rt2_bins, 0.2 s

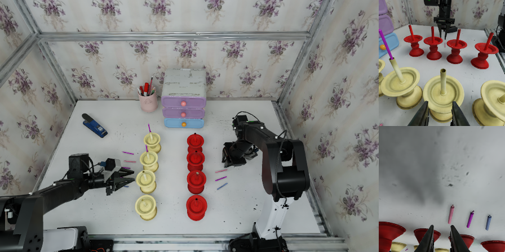R 324 -221 40, -2 32 -95, -97 -25 -6, 22. L 231 158 108, 25 -94 -25, -96 -26 2, 29. Camera -139 -54 861, 63 -1 -77, -1 -100 1

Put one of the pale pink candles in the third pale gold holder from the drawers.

0 128 128 128 129 128 128 194 128 128 128 128 128 128 173
